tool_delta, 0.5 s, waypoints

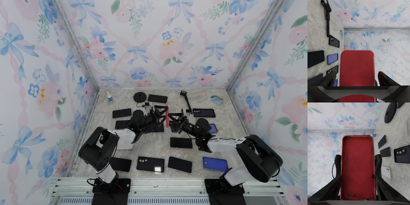R 88 671 421, -87 -1 50, -1 100 0, 72. L 70 671 463, 88 1 47, 1 -100 -1, 91. Camera 885, 0 78 63, 100 0 0

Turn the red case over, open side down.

R500499500499500500460 L501500501500501500460
